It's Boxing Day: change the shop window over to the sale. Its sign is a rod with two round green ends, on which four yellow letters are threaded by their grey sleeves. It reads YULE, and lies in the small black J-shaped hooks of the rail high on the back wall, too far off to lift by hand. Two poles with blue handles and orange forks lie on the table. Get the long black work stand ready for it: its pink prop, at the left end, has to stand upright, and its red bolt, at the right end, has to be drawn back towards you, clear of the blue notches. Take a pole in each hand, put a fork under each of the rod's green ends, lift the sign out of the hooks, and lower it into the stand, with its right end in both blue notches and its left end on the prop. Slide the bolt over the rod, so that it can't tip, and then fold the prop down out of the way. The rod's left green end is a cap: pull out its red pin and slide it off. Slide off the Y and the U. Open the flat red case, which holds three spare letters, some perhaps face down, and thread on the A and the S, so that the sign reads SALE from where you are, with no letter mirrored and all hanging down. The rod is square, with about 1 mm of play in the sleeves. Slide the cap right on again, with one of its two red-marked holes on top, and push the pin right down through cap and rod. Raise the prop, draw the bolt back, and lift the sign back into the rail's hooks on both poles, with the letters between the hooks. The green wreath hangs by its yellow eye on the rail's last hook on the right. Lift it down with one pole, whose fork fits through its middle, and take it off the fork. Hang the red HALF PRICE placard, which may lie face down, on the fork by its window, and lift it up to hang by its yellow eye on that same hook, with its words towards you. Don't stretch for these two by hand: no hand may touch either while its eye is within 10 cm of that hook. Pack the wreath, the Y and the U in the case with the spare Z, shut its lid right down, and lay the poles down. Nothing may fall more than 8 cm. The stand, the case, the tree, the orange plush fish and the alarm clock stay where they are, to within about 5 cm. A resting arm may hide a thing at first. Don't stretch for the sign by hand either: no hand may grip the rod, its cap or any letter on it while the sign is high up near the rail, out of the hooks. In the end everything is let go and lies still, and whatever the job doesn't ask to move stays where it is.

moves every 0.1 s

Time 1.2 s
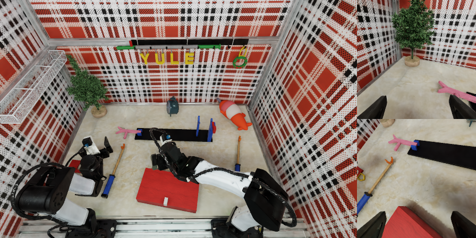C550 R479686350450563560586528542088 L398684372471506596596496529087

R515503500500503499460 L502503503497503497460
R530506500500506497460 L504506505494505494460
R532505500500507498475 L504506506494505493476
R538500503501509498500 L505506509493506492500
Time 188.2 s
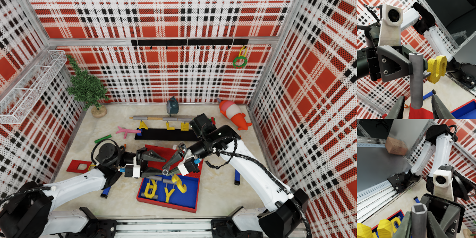C550 R490639310414527456449444565019 L487646317596490475489569428037

L509500504499496500500
L509501504499496500500
L510500503499497500500
L510500503499497500500
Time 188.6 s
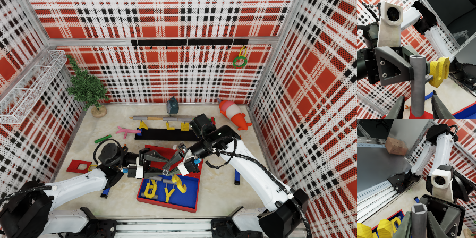C550 R490640310415527456449444565019 L490646316597490476489568428037

L507500503499497500500
L505501504499497501500
L503501504499497501500
L502501504
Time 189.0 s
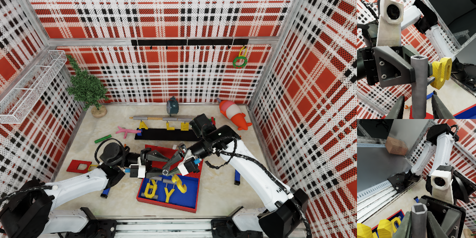C550 R490640310415528456449444565019 L491646317597490477489568428037

L502501503
L501500502
L501500502
hold
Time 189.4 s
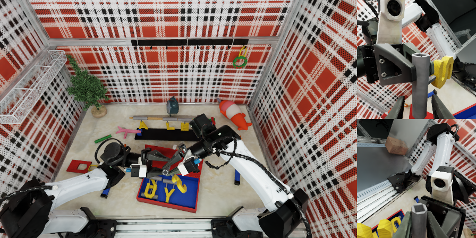C550 R490640310415528456448444565019 L492647317597491478490567427037

hold
hold
L500498499
L500498499
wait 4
L499499499501500499495
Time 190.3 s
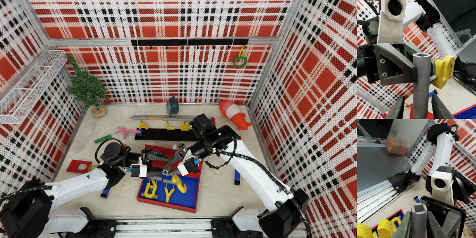C550 R490640310415528456449444565019 L492647318597491479491567427037

L499500499501500499495
L499500499500500500492
L499500499500500500492
L500501500500500500492
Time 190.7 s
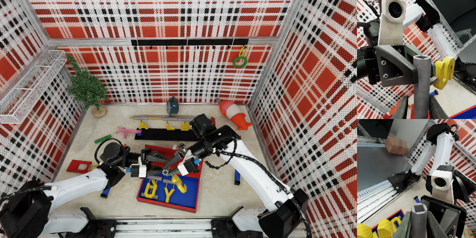C550 R490640310414528456449444565019 L492646317597490479491568427026

L500502500500500500492
L500503500500500500492
L500502501500500500492
L500502501500500500492
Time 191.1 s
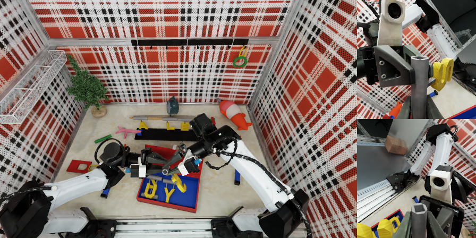C550 R489639310414528457449443564019 L492646317597490478491568427018

L500502501500500500493
L500502501500500500495
L500502501500500500495
L500502501499500500506
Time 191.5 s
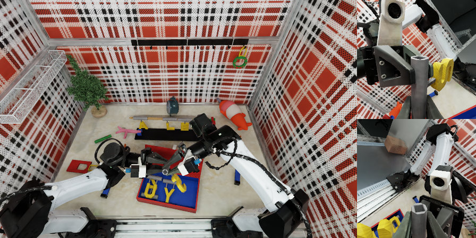C550 R489639310414528457449443564019 L492646317597490478491568428018

hold
hold
hold
hold
